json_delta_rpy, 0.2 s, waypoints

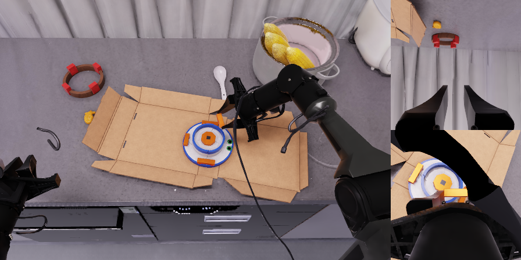R 389 -93 114, 14 58 -80, 92 22 32, 37. L 231 339 203, 91 16 -39, -17 98 0, 20. Camera -8 -2 711, 52 -2 -85, -3 -100 0

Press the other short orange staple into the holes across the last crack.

{"right": {"position": {"x": -20.3, "y": -35.5, "z": -19.2}, "rotation": {"roll": -4.1, "pitch": 14.4, "yaw": -16.9}, "grip": 0.00}, "left": {"position": {"x": 0.0, "y": 0.0, "z": -0.1}, "rotation": {"roll": 0.1, "pitch": 0.1, "yaw": 0.0}, "grip": 0.22}}
